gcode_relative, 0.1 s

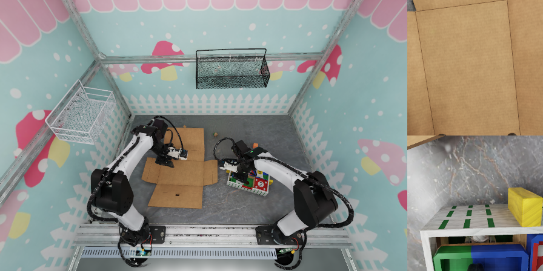R 254 -134 59, 4 18 -98, 94 -33 -2, 0. L 297 182 140, -3 -35 -94, -98 17 -3, 45. Camera -89 23 881, 59 1 -80, 1 -100 -1

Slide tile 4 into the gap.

T1 G91 G1 X2.1 Y5.4 Z0.0 A0.4 B-0.3 C0.3 S0.0
T2 G91 G1 X0.2 Y-0.3 Z0.4 A0.0 B0.0 C0.0 S44.1
